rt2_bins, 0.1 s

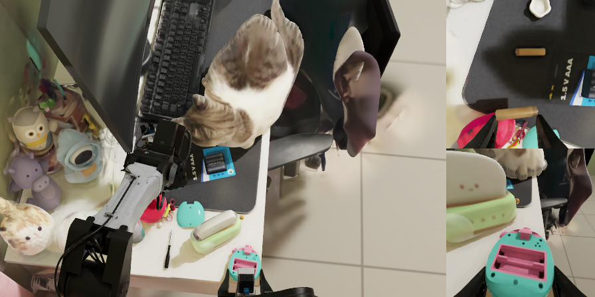R 158 -51 13, 95 -11 -30, -12 -99 0, 69. L 380 110 67, 32 4 -95, 16 -99 1, 44. Camera -115 27 1219, 43 -5 -90, -11 -99 0

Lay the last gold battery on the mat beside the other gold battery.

0 128 128 128 128 128 128 85 132 126 122 126 130 125 144
